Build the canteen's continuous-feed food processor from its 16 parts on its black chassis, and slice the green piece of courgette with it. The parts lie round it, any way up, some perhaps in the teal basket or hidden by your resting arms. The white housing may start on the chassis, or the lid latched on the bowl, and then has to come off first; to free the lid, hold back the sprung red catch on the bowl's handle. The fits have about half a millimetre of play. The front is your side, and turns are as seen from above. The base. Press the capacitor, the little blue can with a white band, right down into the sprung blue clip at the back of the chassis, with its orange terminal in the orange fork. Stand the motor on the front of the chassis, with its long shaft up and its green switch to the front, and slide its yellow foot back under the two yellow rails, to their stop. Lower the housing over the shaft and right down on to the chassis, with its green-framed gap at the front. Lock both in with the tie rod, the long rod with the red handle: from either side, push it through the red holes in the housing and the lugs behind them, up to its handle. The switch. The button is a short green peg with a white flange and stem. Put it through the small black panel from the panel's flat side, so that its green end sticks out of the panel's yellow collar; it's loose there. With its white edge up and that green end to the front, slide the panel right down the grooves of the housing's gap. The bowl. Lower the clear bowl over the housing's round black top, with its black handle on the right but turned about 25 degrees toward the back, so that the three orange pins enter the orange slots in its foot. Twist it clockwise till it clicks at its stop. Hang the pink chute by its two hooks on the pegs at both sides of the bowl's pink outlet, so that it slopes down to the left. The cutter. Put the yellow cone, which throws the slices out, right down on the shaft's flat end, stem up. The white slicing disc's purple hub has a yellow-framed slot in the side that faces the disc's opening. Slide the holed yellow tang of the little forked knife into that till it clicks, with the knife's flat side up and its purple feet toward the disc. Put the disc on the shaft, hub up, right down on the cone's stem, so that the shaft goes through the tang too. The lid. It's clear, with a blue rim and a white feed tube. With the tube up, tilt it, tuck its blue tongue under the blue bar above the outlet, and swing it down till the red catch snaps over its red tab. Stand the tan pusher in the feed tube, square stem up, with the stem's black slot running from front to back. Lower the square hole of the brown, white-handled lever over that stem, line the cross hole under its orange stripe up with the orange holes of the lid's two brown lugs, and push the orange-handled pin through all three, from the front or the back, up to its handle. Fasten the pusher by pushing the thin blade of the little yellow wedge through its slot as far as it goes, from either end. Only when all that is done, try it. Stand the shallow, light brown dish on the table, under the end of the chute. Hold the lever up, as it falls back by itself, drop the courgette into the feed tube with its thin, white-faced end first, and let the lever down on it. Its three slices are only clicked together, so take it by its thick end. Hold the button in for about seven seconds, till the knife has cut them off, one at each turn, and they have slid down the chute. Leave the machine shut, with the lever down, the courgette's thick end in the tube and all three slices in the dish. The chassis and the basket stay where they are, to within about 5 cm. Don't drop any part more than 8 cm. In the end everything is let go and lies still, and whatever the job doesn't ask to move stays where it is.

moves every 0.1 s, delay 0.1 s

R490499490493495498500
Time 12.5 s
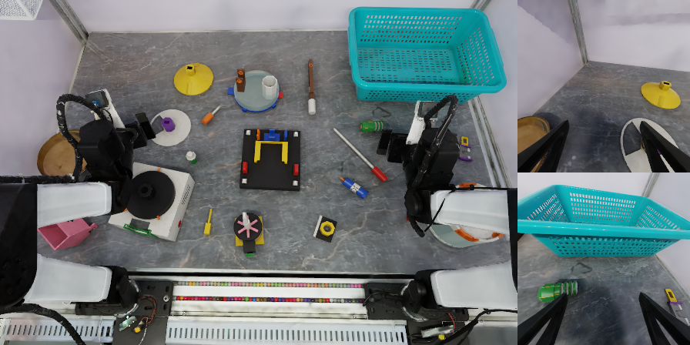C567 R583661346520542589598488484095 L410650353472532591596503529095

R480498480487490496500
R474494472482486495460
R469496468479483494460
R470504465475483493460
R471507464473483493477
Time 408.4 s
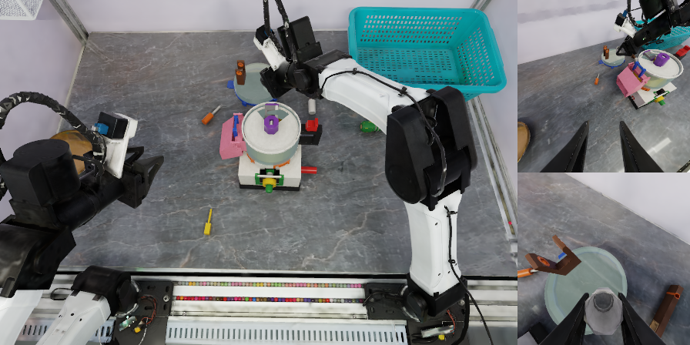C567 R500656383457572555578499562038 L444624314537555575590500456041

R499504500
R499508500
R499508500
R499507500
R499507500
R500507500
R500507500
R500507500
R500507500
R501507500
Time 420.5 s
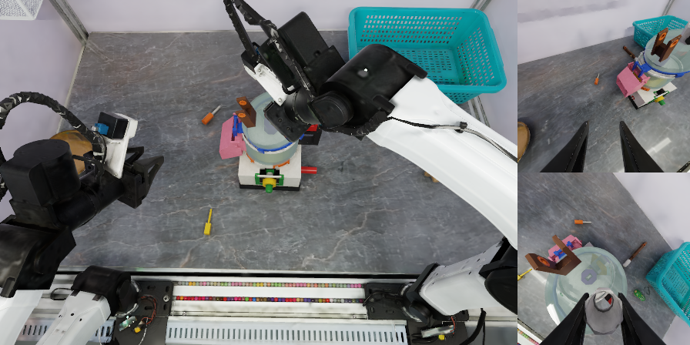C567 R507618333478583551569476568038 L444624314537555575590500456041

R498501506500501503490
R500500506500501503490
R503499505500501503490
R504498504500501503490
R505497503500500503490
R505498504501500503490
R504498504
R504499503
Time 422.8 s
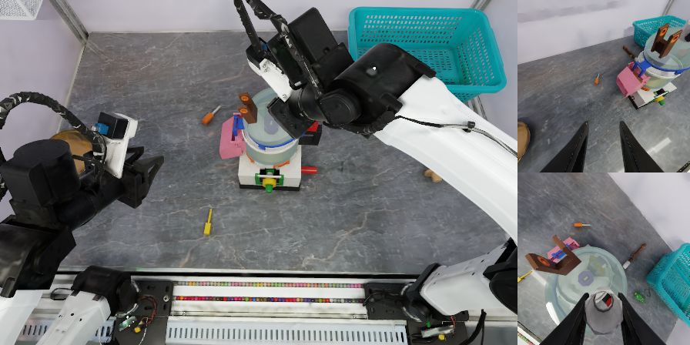C567 R508618334476582551570478568038 L444624314537555575590500456041

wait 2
R500501501
R501501502500501500490
R500501502
R499501502
R497501501
R495502501
R494502501
R493502501
R492503502
R491504502
R489504502
R487504502
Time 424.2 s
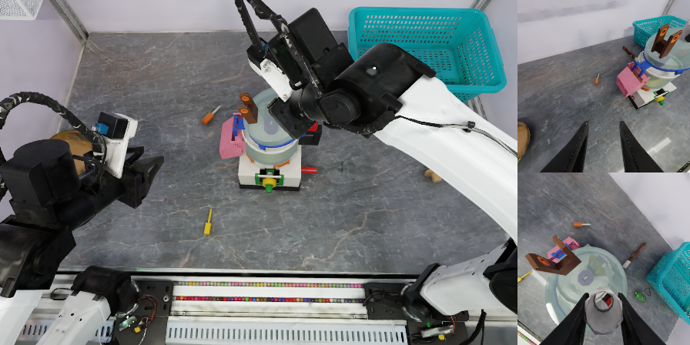C567 R508618334476582551570478568038 L444624314537555575590500456041

R488504502
R490503503
R491500503
R491500503
R491500503
R491500503
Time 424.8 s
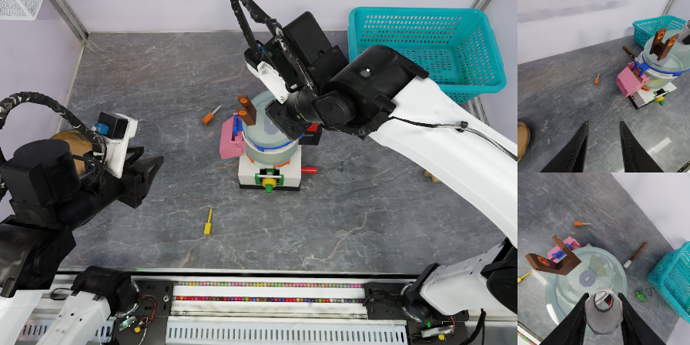C567 R507619334477583551570478568038 L444624314537555575590500456041

R492500502
R494500501
R497499501
R498499501
R499498501
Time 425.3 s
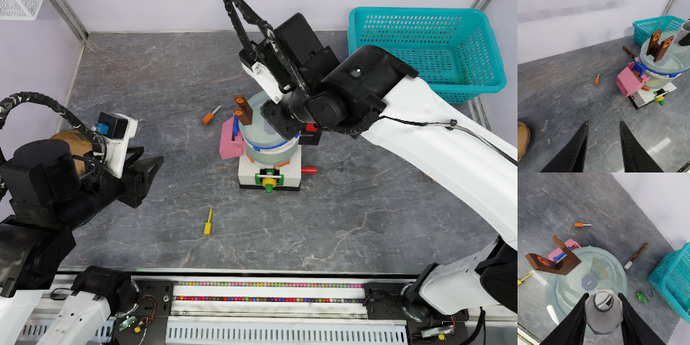C567 R506619334477583551570478567038 L444624314537555575590500456041

R499498501
R499499501
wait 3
R502503501500500504490
R504505501500499507490
R505506501499499507490
R508504499500499509490
R509499499501500511490
R509499497501500509490
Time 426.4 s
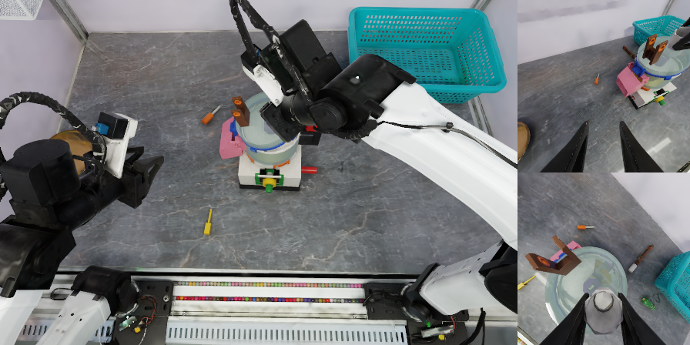C567 R505622335471581551571483568038 L444624314537555575590500456041

R508501498500500509490
R507503499500500509490
R508503499500500507490
R507502499499500504490
R506502498
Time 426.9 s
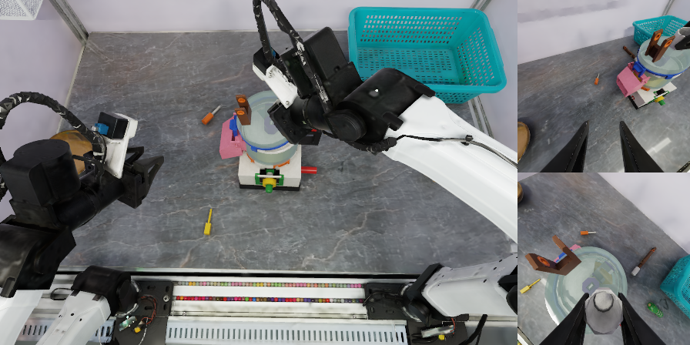C567 R506623335464577552572488568038 L444624314537555575590500456041

R506502499
R506502499
R506502499
R506502498
R505502498
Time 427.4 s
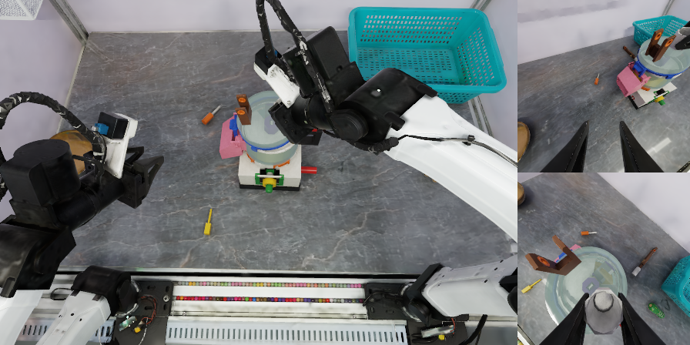C567 R506623335462577551572489568038 L444624314537555575590500456041

R504502498
R504502499
R504502499
R504502499
R504502499
